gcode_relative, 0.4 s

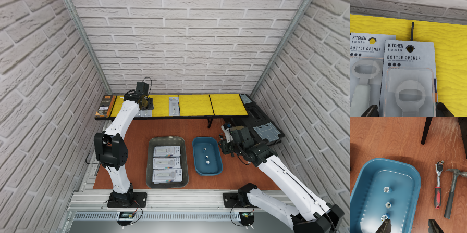R 248 -208 197, 61 16 -78, 27 -96 1, 42. L 486 243 234, 61 5 -79, 11 -99 2, 57. Camera -124 61 886, 63 -1 -78, 0 -100 1

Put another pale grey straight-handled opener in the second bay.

T1 G91 G1 X0.0 Y0.0 Z0.0 A0.0 B0.0 C0.0 S42.5
T2 G91 G1 X0.3 Y1.9 Z0.4 A0.5 B0.2 C0.3 S54.6
